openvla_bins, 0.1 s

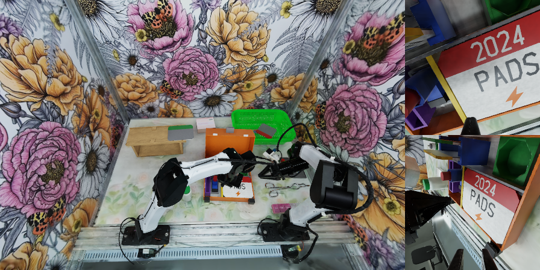R 280 193 810, -82 40 41, 57 46 68, 19. L 125 233 823, 3 57 82, 91 32 -26, 0. Camera 881, 0 -65 -76

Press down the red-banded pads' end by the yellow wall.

129 134 131 125 129 134 54 128 128 128 128 128 128 0
